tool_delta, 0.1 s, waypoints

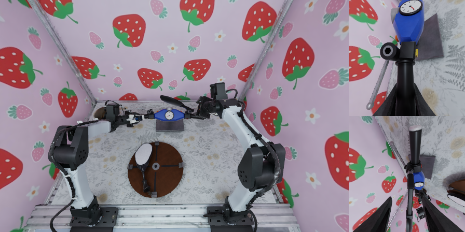R 122 569 521, -42 70 58, -25 53 -81, 59. L -217 700 565, 69 46 55, 12 68 -72, 29. Camera 802, 0 77 63, 100 0 0

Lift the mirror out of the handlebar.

R501503507495509508501 L500498499502497499471
